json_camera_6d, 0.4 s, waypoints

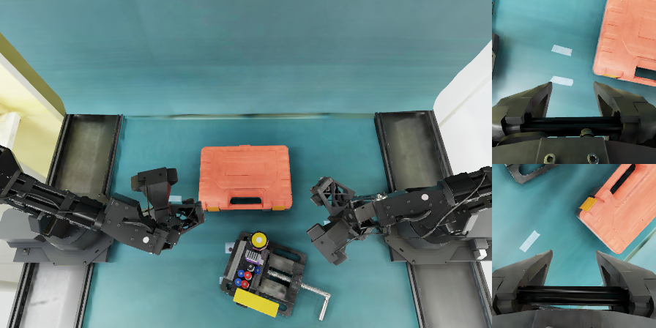R 184 105 735, -29 11 95, -66 -74 -11, 59. L -174 113 752, -9 -8 99, 98 -20 8, 58. Camera 873, -2 -42 -91
{"right": {"position": [0.184, 0.105, 0.735], "rotation": [-0.692, 0.663, -0.285, -0.663, -0.741, -0.112], "gripper": 0.059}, "left": {"position": [-0.174, 0.113, 0.752], "rotation": [-0.197, -0.976, -0.097, 0.976, -0.205, 0.076], "gripper": 0.058}}

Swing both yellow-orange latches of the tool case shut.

{"right": {"position": [0.184, 0.104, 0.735], "rotation": [-0.690, 0.664, -0.288, -0.665, -0.739, -0.111], "gripper": 0.060}, "left": {"position": [-0.178, 0.115, 0.757], "rotation": [-0.194, -0.975, -0.107, 0.975, -0.204, 0.091], "gripper": 0.060}}
